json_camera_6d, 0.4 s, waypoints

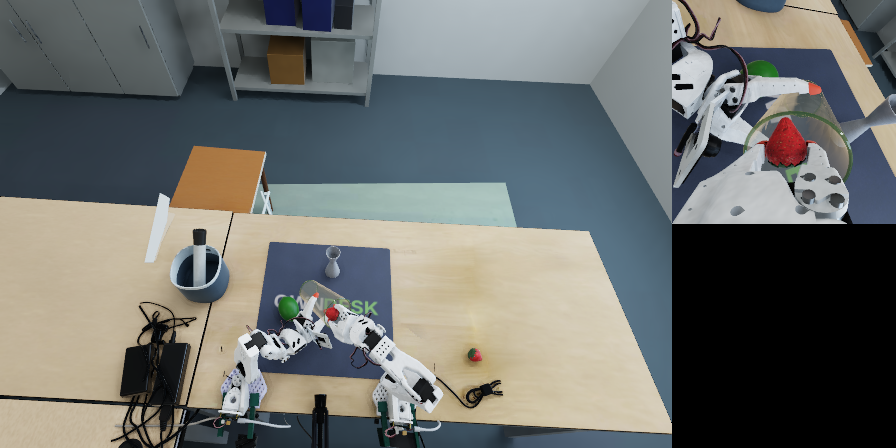R -7 229 875, -54 -9 83, 37 -92 14, 30. L -25 229 925, 78 -48 40, 28 84 47, 71. Camera 971, 3 -55 -83
{"right": {"position": [-0.007, 0.229, 0.875], "rotation": [-0.752, -0.389, -0.533, 0.372, -0.917, 0.144], "gripper": 0.030}, "left": {"position": [-0.025, 0.229, 0.925], "rotation": [0.560, 0.262, -0.786, 0.276, 0.836, 0.475], "gripper": 0.071}}

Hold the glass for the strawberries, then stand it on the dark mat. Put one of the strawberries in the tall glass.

{"right": {"position": [-0.007, 0.228, 0.876], "rotation": [-0.760, -0.383, -0.525, 0.364, -0.920, 0.144], "gripper": 0.041}, "left": {"position": [-0.025, 0.229, 0.924], "rotation": [0.561, 0.261, -0.786, 0.275, 0.837, 0.474], "gripper": 0.030}}
